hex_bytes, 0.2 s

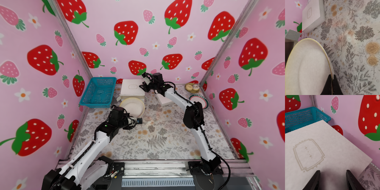R -6 610 616, -73 42 55, 60 -1 80, 45. L -62 649 324, 52 65 55, 12 58 -81, 3. Camera 798, 0 77 64, 100 0 0

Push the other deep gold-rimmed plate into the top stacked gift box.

7F67FE7FA8007E58008487ED7E08047FA7EB7F2FFF
